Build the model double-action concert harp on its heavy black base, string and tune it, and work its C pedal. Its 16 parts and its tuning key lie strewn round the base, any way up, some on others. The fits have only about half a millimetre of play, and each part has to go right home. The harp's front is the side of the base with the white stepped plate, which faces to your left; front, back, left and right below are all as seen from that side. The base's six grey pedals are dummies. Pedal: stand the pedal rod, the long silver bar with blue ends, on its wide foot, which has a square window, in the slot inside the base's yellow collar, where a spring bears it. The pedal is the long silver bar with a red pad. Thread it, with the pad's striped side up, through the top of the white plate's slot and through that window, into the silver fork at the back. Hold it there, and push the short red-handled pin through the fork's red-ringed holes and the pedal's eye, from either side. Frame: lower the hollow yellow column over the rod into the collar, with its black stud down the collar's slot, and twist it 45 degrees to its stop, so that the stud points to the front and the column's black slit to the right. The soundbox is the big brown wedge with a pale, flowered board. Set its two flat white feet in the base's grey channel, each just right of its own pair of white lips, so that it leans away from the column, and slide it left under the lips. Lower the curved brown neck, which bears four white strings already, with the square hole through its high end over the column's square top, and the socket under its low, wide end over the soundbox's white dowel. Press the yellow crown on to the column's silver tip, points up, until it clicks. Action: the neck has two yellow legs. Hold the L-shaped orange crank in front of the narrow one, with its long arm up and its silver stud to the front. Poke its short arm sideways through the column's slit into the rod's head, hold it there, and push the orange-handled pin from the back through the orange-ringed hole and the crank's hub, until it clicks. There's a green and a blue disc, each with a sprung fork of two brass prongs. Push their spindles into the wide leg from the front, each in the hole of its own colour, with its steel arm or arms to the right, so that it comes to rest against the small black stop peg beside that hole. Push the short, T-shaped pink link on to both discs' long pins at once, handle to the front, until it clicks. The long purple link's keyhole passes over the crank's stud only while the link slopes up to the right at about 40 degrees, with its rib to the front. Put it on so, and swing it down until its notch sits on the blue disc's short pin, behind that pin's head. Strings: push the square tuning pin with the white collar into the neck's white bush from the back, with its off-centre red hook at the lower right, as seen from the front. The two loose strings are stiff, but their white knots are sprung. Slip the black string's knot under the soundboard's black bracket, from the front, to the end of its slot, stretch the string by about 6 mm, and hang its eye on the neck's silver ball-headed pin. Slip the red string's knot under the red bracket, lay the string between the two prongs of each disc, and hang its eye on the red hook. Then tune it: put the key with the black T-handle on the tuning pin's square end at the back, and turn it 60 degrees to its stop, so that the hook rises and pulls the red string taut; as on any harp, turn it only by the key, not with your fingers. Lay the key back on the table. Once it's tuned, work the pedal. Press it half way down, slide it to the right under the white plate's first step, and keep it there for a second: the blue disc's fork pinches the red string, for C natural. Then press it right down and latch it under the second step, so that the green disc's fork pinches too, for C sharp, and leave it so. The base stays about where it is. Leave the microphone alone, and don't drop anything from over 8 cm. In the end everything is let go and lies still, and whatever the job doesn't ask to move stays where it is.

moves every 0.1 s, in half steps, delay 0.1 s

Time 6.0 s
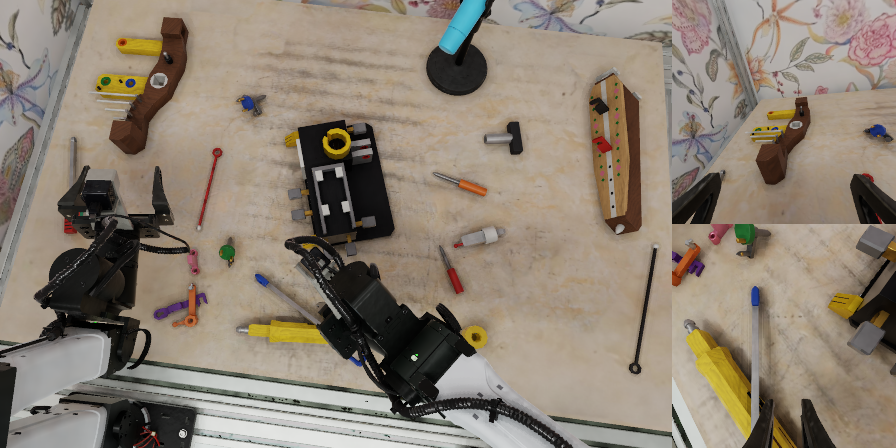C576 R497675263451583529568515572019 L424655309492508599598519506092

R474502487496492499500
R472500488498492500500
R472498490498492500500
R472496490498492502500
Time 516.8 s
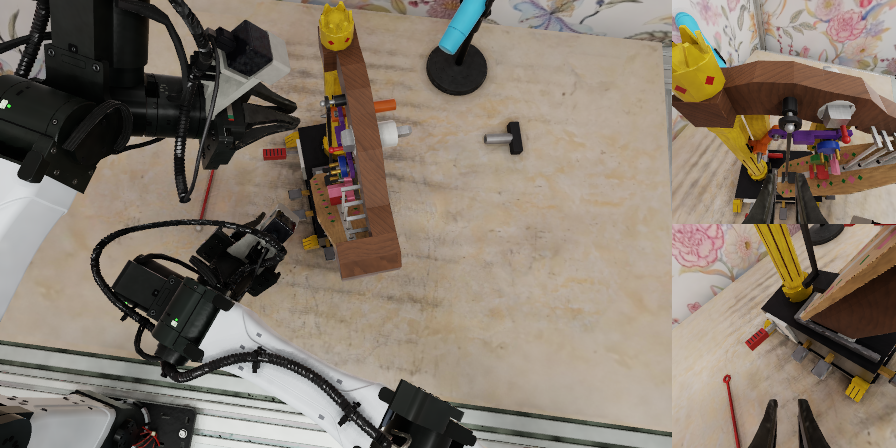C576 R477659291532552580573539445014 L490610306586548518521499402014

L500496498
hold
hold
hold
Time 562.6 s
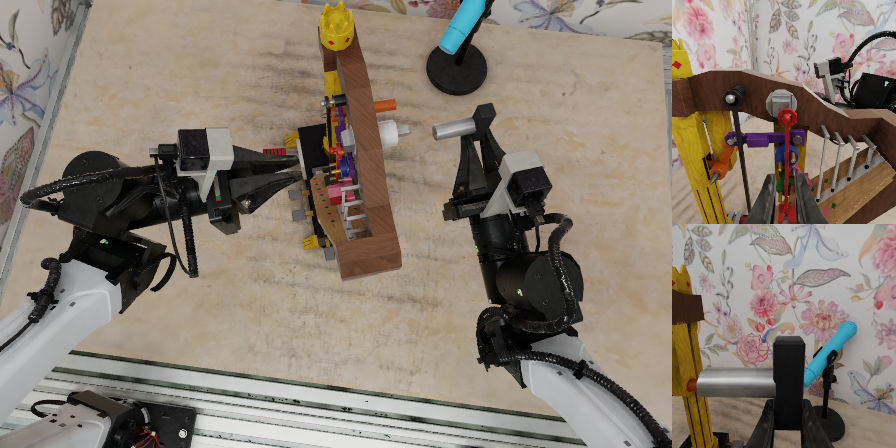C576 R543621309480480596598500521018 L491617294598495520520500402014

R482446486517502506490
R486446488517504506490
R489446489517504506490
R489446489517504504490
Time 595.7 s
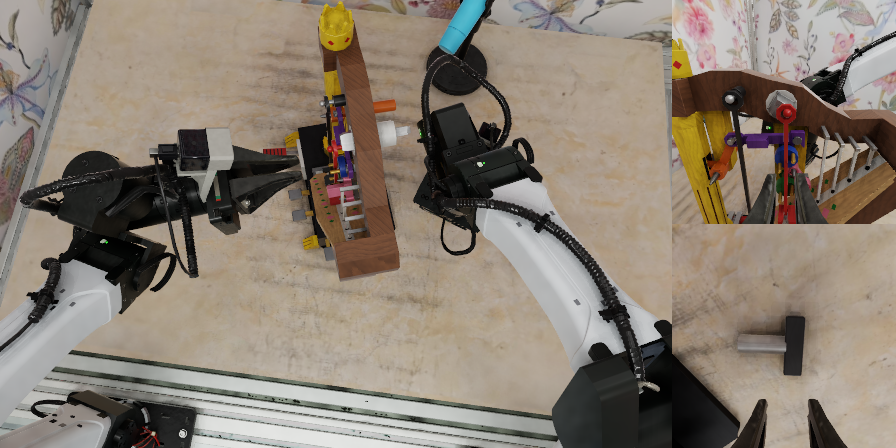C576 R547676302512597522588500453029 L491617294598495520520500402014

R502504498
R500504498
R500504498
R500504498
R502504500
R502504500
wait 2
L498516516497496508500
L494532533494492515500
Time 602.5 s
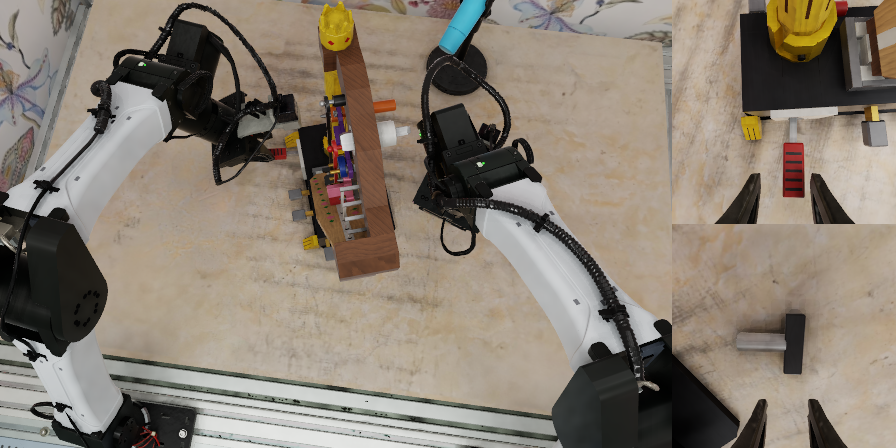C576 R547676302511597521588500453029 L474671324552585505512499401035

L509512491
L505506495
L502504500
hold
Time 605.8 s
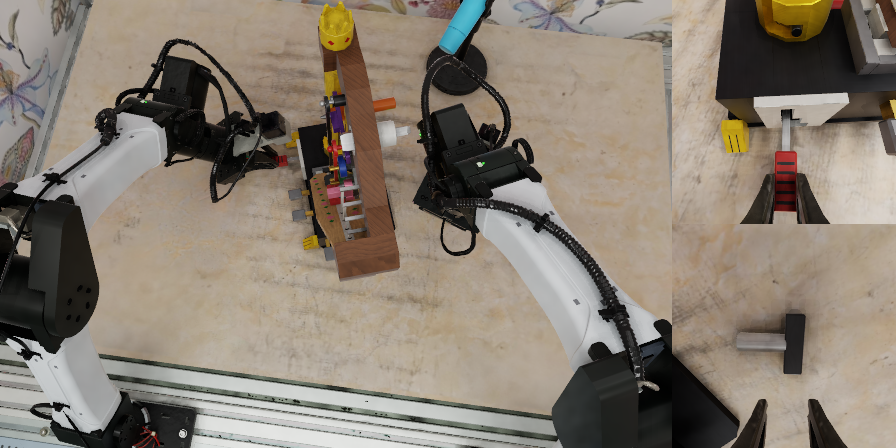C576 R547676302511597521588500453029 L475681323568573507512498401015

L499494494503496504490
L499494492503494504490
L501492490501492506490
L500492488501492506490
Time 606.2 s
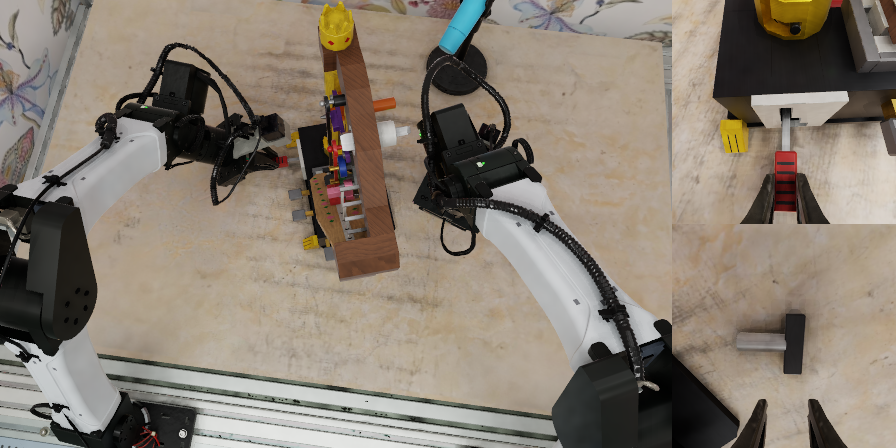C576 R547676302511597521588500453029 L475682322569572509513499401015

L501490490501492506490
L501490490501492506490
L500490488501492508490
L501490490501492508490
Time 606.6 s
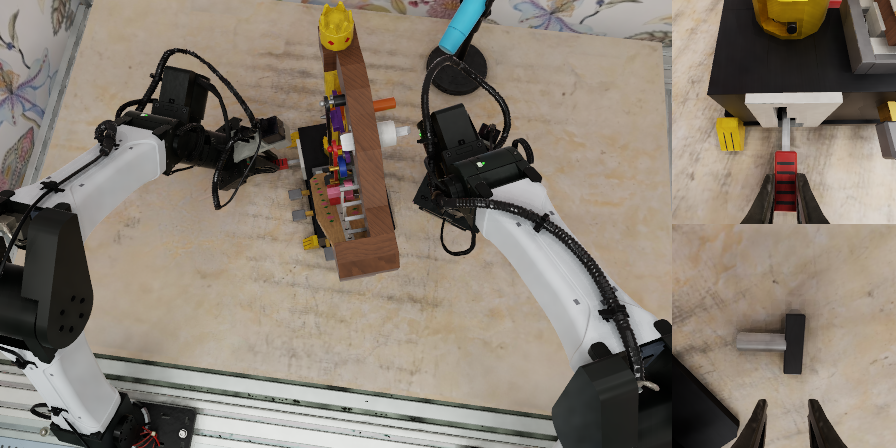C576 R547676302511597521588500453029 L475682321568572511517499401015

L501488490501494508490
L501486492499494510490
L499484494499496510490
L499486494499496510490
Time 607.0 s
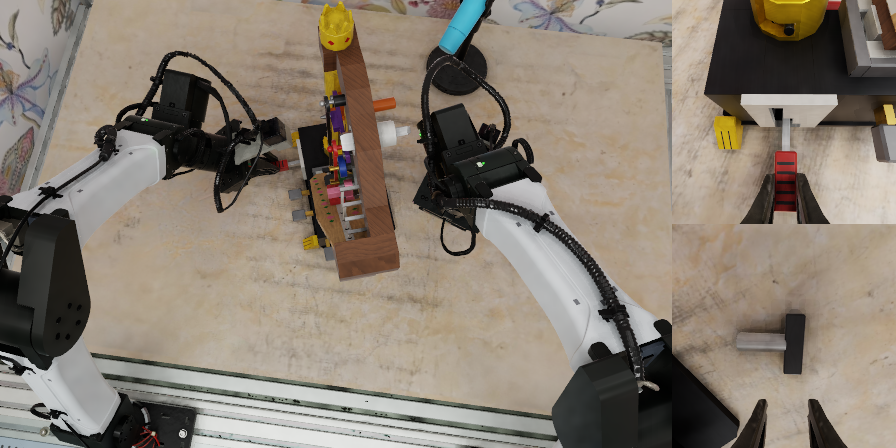C576 R547676302511597521588500453029 L476681320567573512519499402015

L499486494499498510490
L499488496499498508490
L499486496501498508490
L501486496501498508490
L500488498501498506490
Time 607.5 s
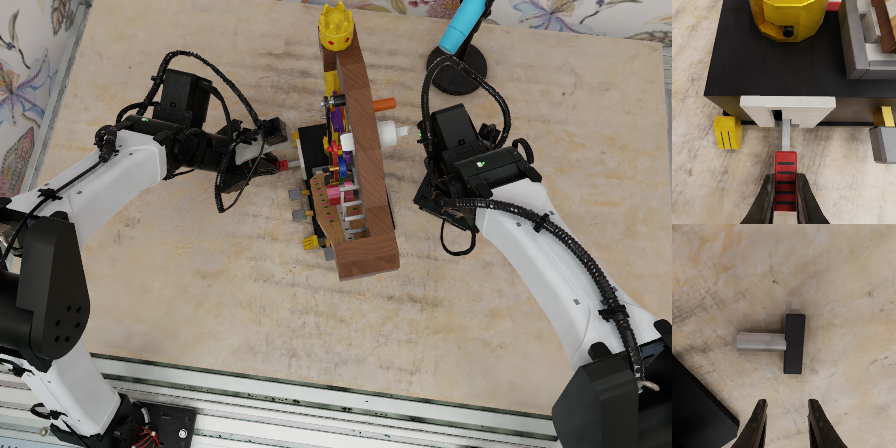C576 R547676302511597521588500453029 L476681320566574513519500402015

L500492498
hold
hold
hold
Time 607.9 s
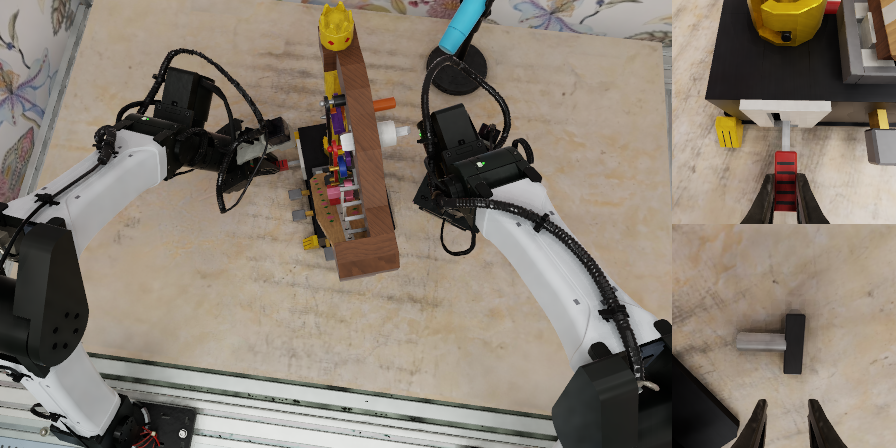C576 R547676302511597521588500453029 L476680320564576513520500402015

hold
L498498500500500500514
L500498502500500500505
hold
L505492507503502496500
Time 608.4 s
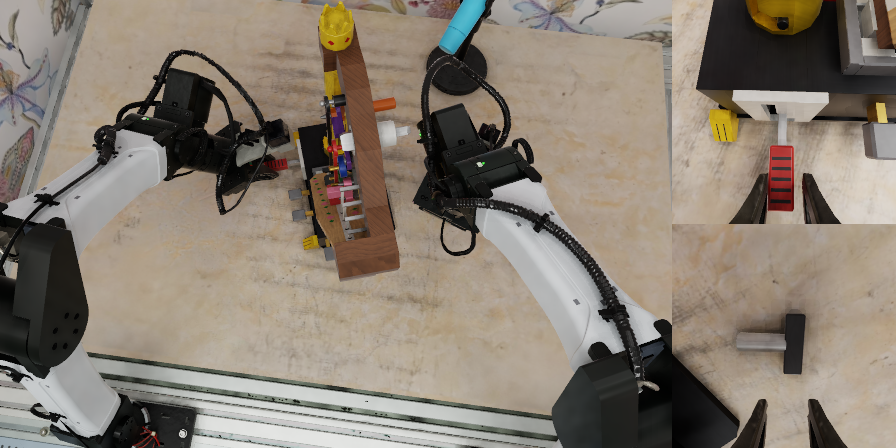C576 R547676302511597521588500453029 L475681319562577512521499402022

L507492505503502494500
L507492505503502494500
L507492505503502494500
L507492505503502494500
L507492505503502494500
L505494505
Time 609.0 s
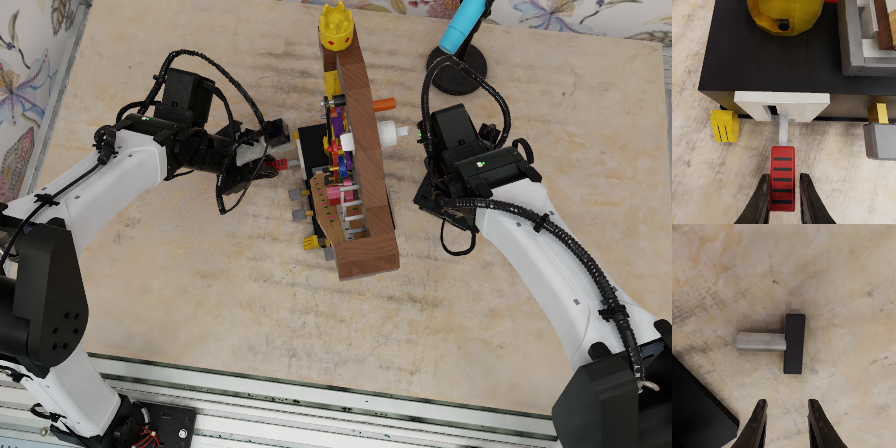C576 R547676302511597521588500453029 L475680319563577512521499402020

L503496504
L501498504
hold
hold
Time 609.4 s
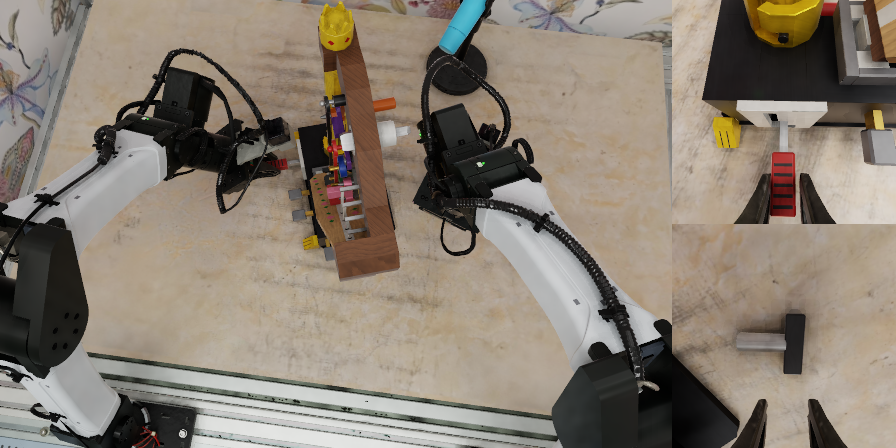C576 R547676302511597521588500453029 L476680319564575513520499402020

hold
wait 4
L498502500500500502480
L498502500500500502480
L498502498498500500485
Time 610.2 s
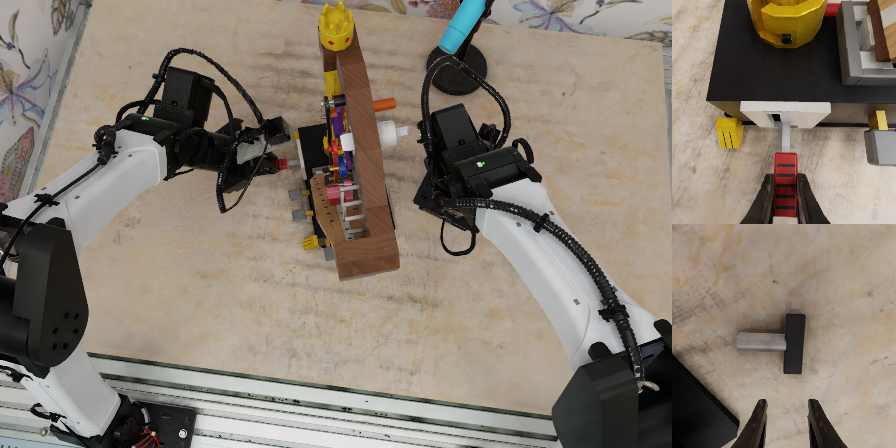C576 R547676302511597521588500453029 L476679320564575513520500402016

L498500498498500500485
L499502496498500500485
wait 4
L498508500499502496490
L496514503501502492490
L498520502502504488490
L501524504504504483490
L503528504503504479490
L503528504503504479490
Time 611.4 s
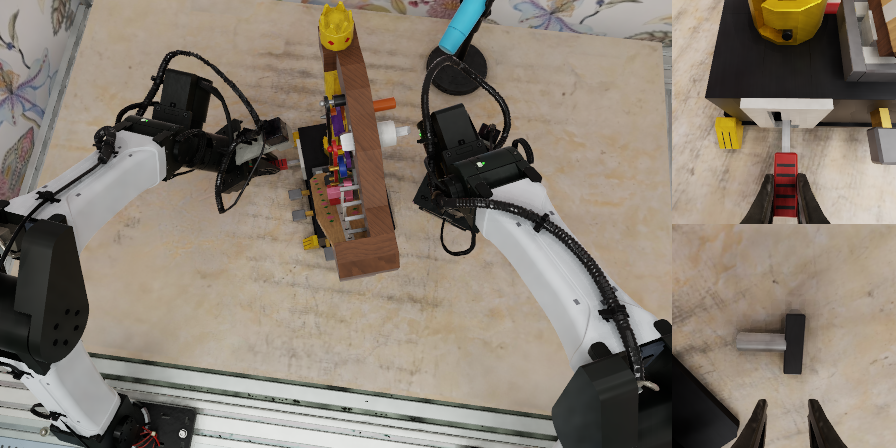C576 R547676302511597521588500453029 L476681320567573513519500402016

L503528506506504481490
L503526506506504481490
L505524505506504483490
L505524505506504483490
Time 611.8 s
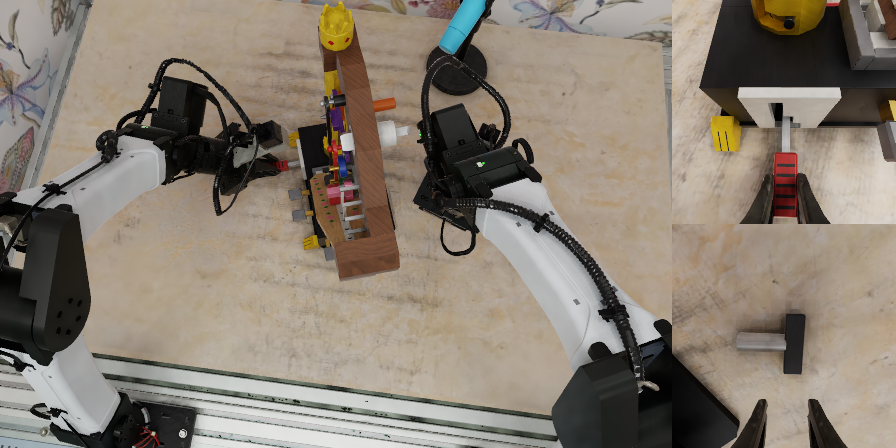C576 R547676302511597521588500453029 L476684321573568513518499402016

L503520506504504487490
L503516504505502489490
L506512499503502492490
L510512497503500494490
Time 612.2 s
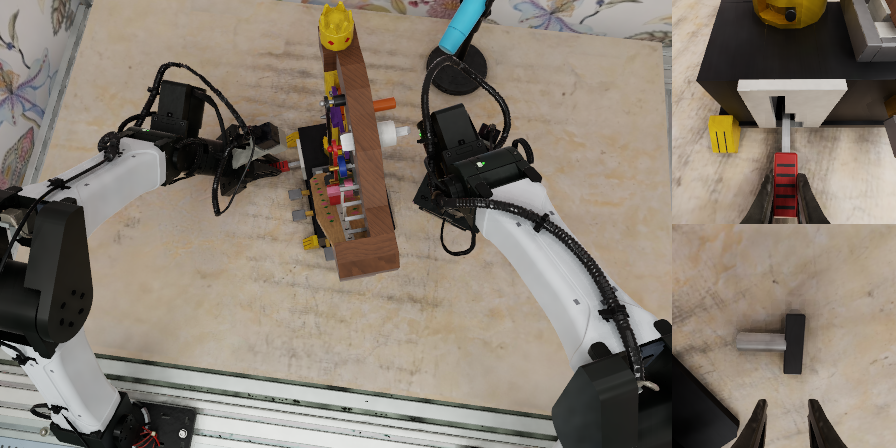C576 R547676302511597521588500453029 L476685321575565513517500401016

L509510495503498494490
L509510493503496494490
L505508491501494496490
L503504492500492498490
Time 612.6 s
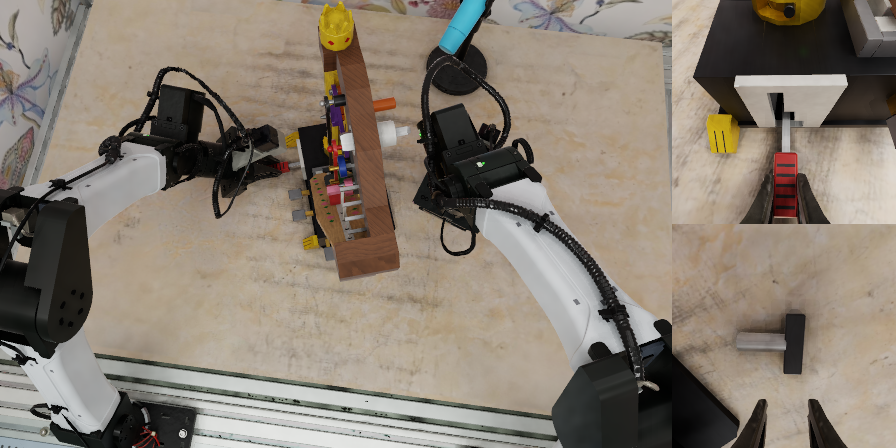C576 R547676302511597521588500453029 L476686321576564514518501402016

L503502490500492500490
L504502487500492500490
L504502487500490500490
L504502487498490500490
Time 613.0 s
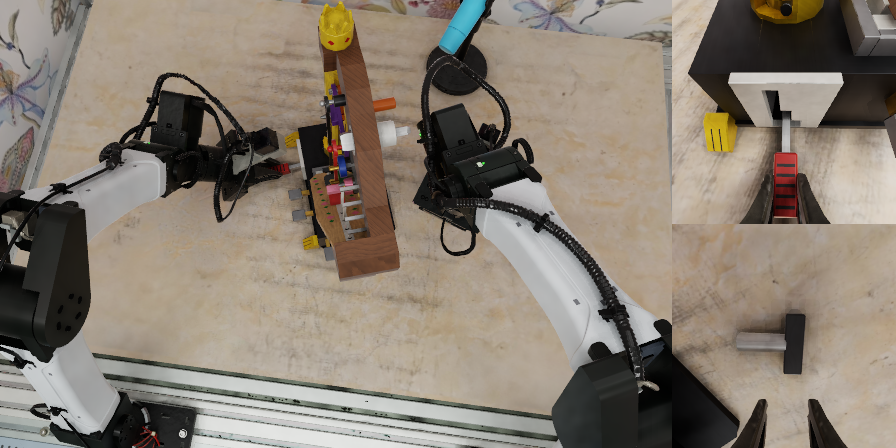C576 R547676302511597521588500453029 L476686320576563516520501402016

L504502487498490500490
L504502487498490500490
L504502487498490500490
L504502487498490500490
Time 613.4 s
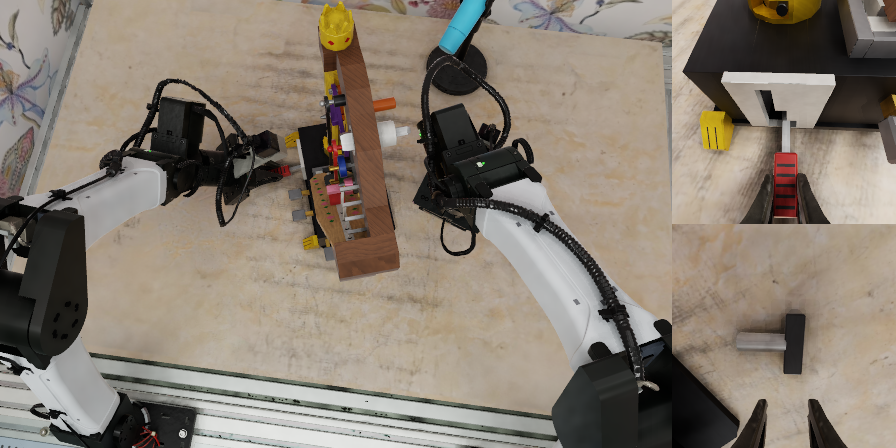C576 R547676302511597521588500453029 L477686319575563519523501403016

L503502490498492500490
L503502492498494500490
L503500494
L503502494
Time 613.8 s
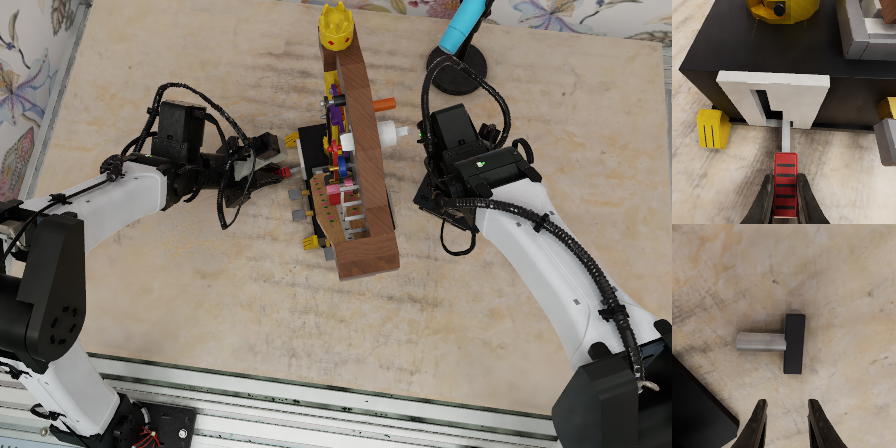C576 R547676302511597521588500453029 L477686318575563520525501403016

L503500494
L501502494
hold
hold
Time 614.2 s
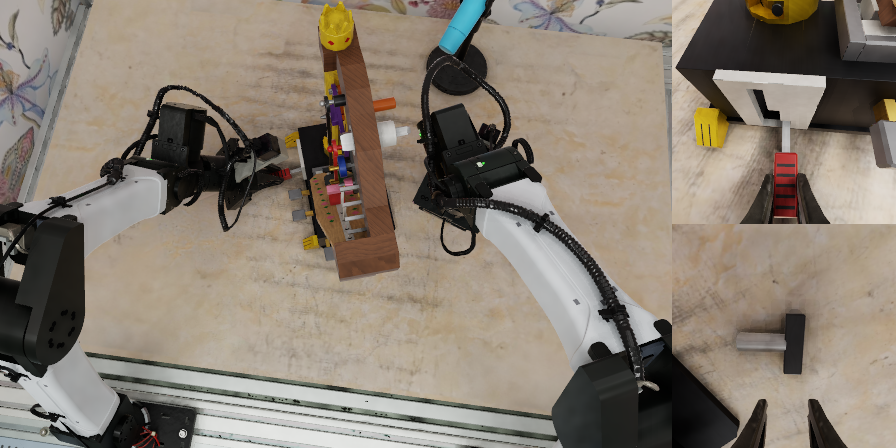C576 R547676302511597521588500453029 L477686318575563521526500404016

hold
hold
L500502500500500500514
L500502498500500500512
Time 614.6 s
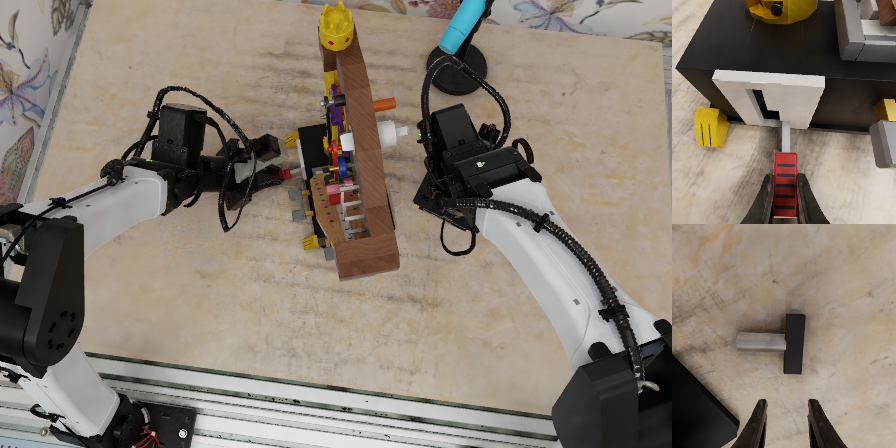C576 R547676302511597521588500453029 L477686317575563521527501404016

L500500500500500500510
hold
L499496506
L499496506
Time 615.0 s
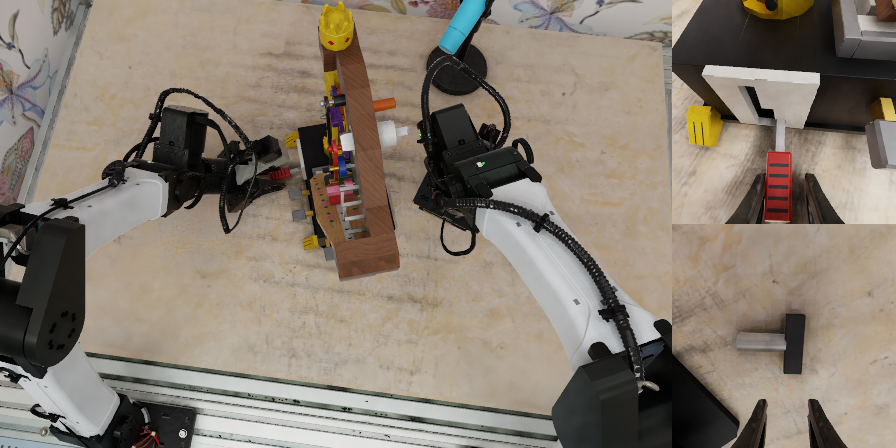C576 R547676302511597521588500453029 L477687317575563520527499404027

L486488504
L472480502504498501500
L455464496
L440450488
L427434469497500496500
L424424447493500491500
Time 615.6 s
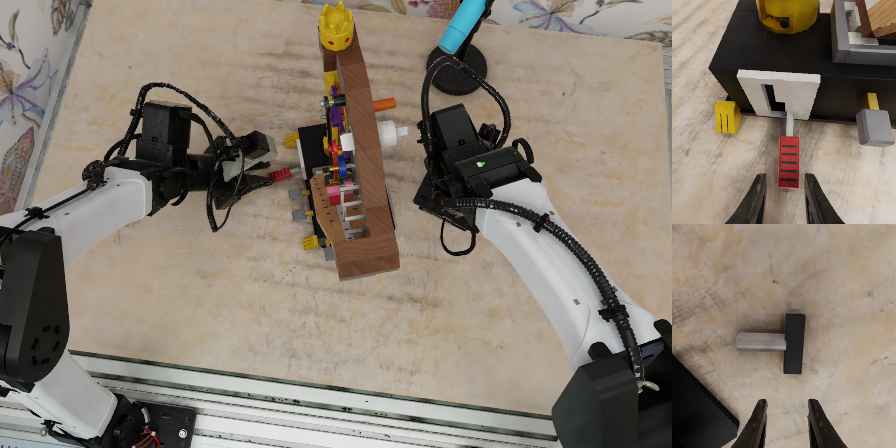C576 R547676302511597521588500453029 L470679317573563525529503404027

L429416423488500483500
L433410408485498478500
L438406401486494472500
L440406399486492470500
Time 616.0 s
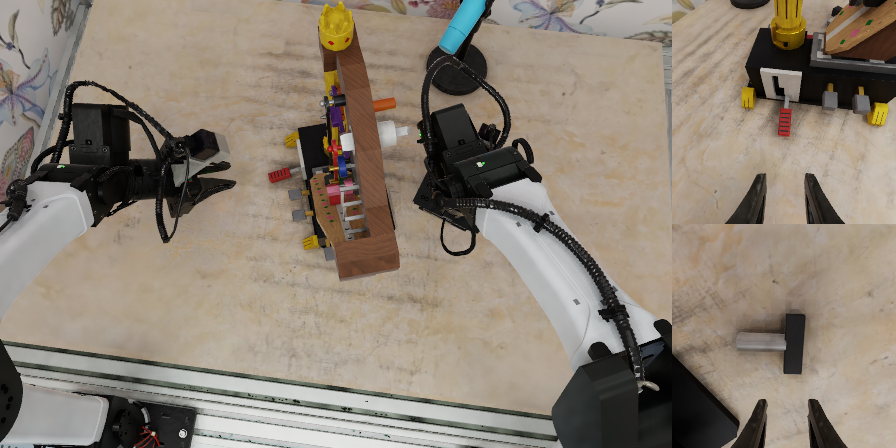C576 R547676302511597521588500453029 L458666309575560527534501406027

L442406399490488467500
L445404402494486467500
L449404402500482468500
L451402406506480469500
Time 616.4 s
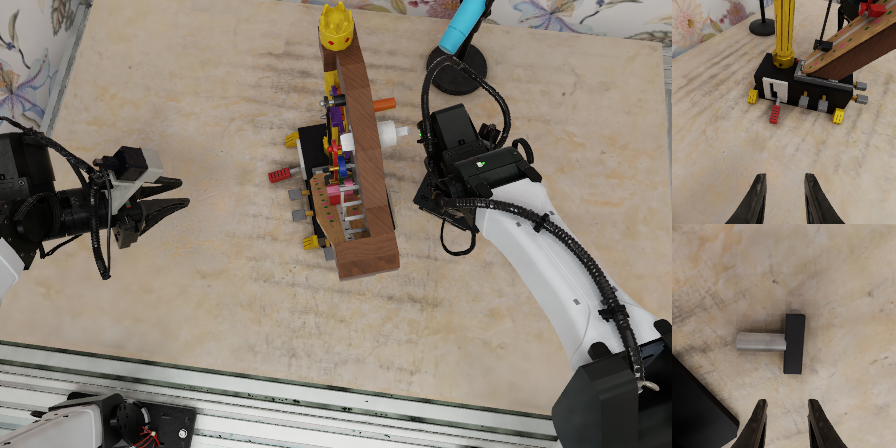C576 R547676302511597521588500453029 L446650297578550537544497410027

L458410413510480472500
L463418422511480474500
L475438437509484477500
L485454448506488481500
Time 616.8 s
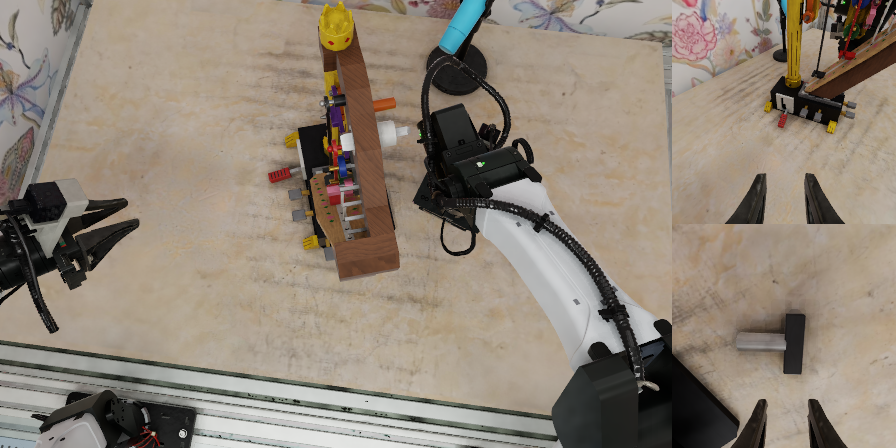C576 R547676302511597521588500453029 L437634285575539554557503418027

L498476466502496484500
L503490479498500486500
L507498489496502486500
L505500493496502488500
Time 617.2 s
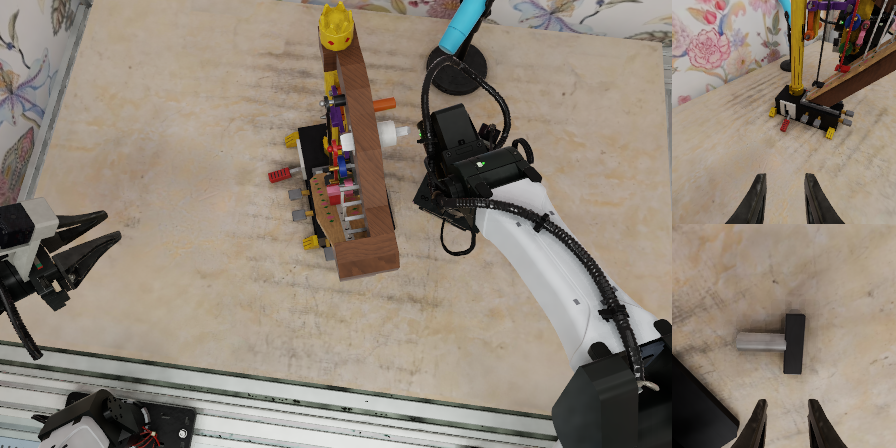C576 R547676302511597521588500453029 L435630281573535558561504421027

L503500494497502490500
L503498494499502490500
L503498496499502492500
L502500498499502494500
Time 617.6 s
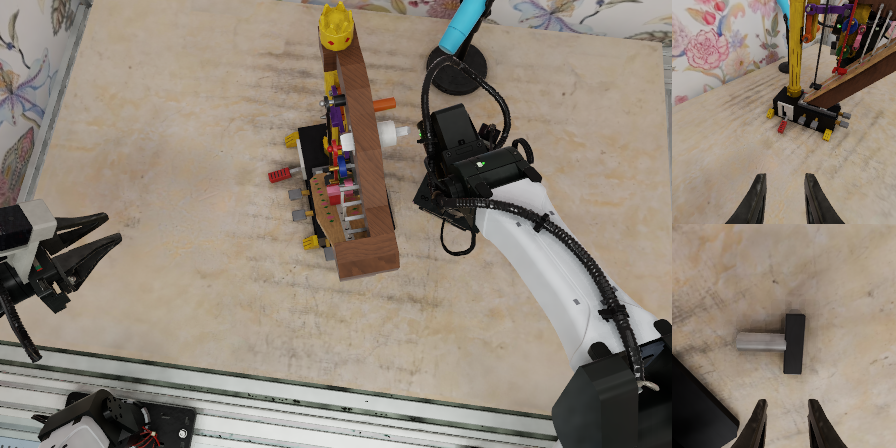C576 R547676302511597521588500453029 L436630280575533558561501421027

hold
hold
hold
hold
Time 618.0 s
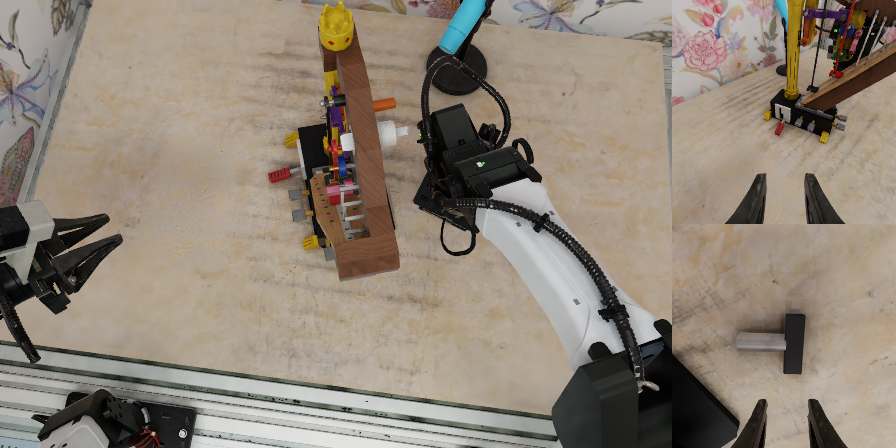C576 R547676302511597521588500453029 L436630280576532557560500420027

hold
R508492487
R519482473
R528468454
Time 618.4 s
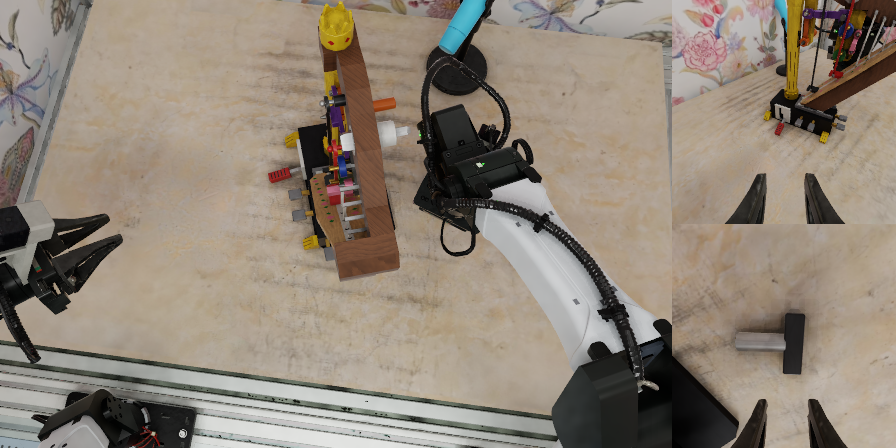C576 R547677301511597520588499453029 L436630280576532557560500420027

R532446451
R525440462508500501500
R520446467506500501500
R518462465
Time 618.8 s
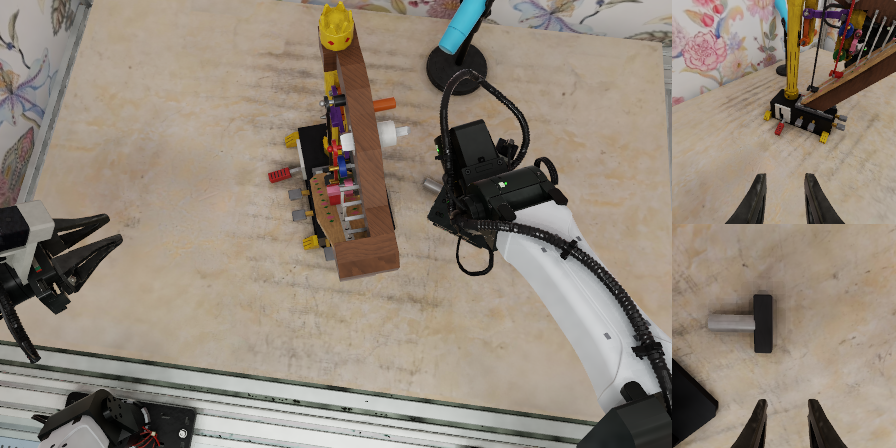C576 R551672294512597521588500452029 L436630280576532557560500420027

R519472463
R520472467
R515472478
R512472480
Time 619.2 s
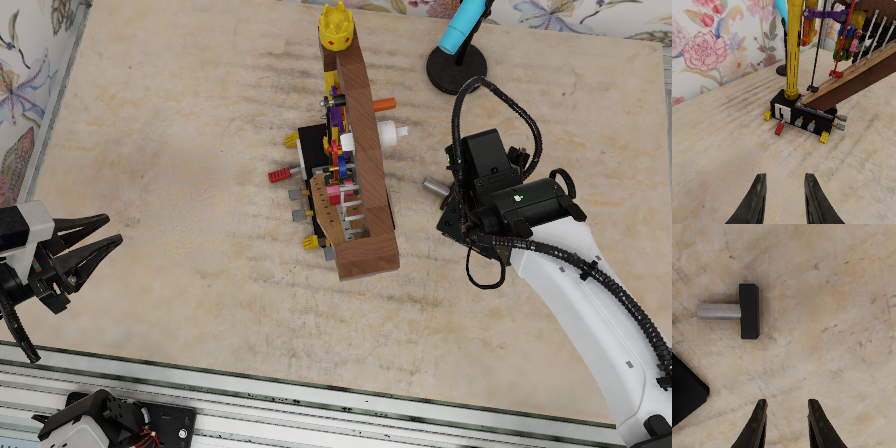C576 R553670290512597520588499452029 L436630280576532557560500420027

R510476481
R511476478
R512474480
R512474480
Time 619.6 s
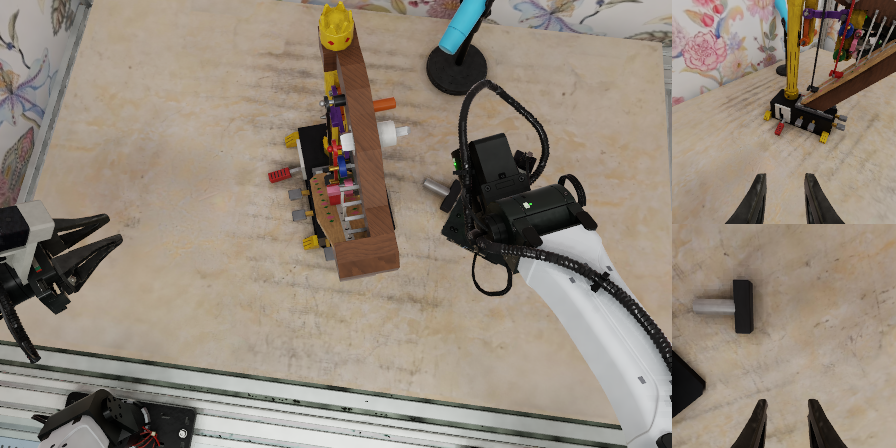C576 R555668287512597520588499452029 L436630280576532557560500420027

R508478483
R506482485
R505484489
R503484494
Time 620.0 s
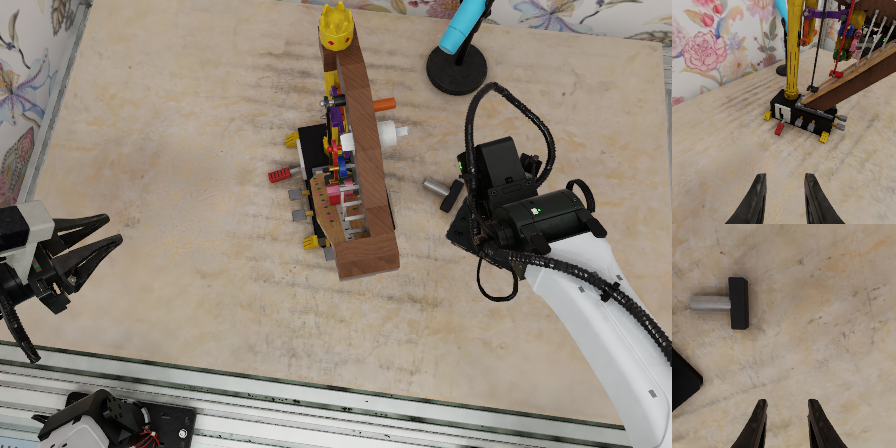C576 R555667286512597520588499452029 L436630280576532557560500420027

R503484494
R503484494
R503486496
R501492496
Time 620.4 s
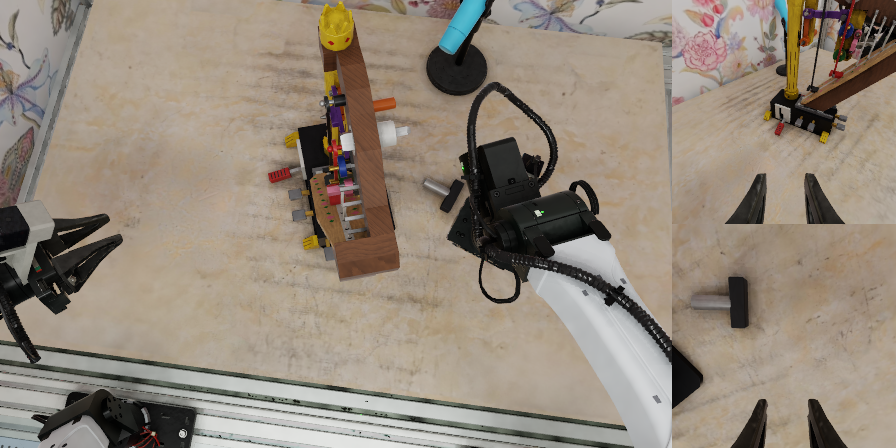C576 R556666286512597521588499452029 L436630280576532557560500420027

hold
hold
hold
hold
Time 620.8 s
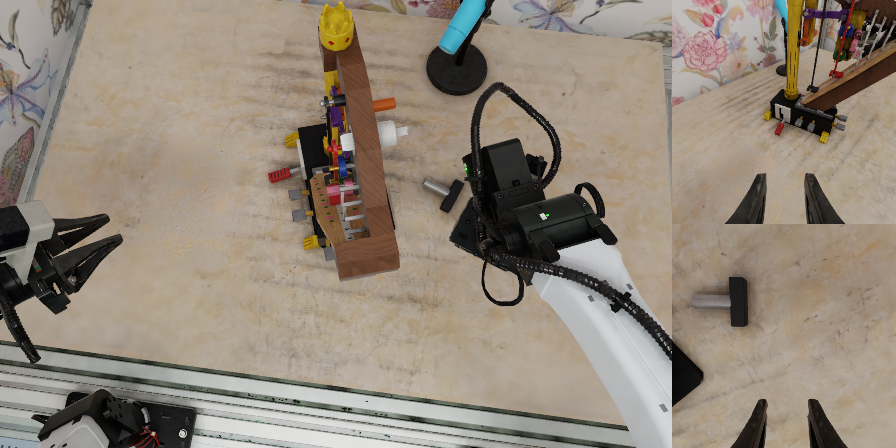C576 R556665285512597521588500452029 L436630280576532557560500420027

hold
hold
hold
hold
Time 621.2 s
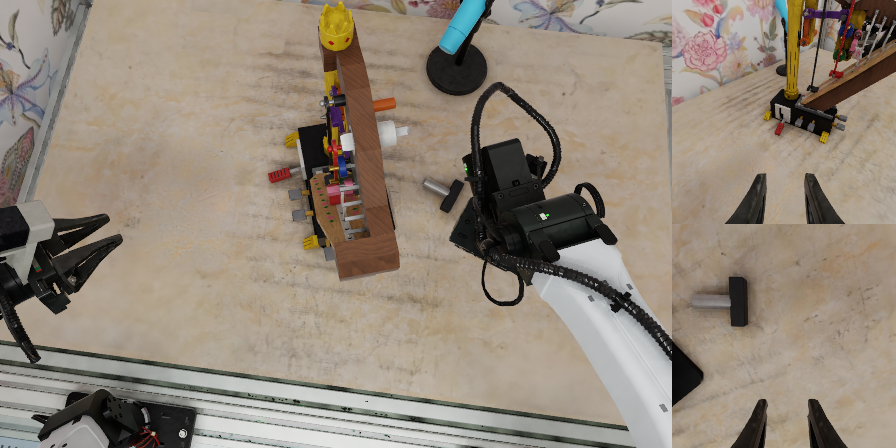C576 R556665285512597521588500452029 L436630280576532557560500420027

hold
hold
hold
hold
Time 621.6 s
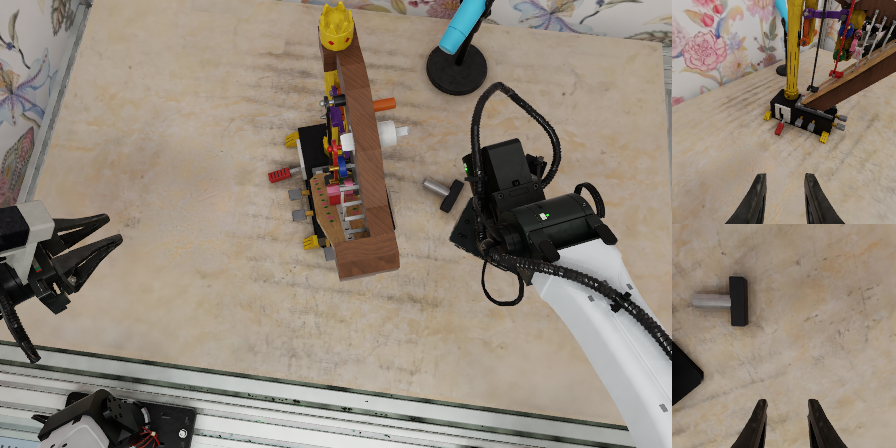C576 R556665285512597521588500452029 L436630280576532557560500420027

hold
hold
hold
hold
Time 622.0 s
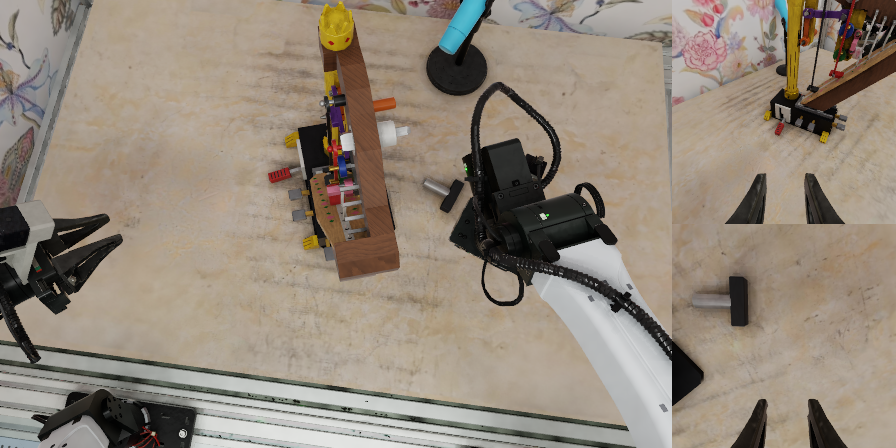C576 R556665285512597521588500452029 L436630280576532557560500420027

done
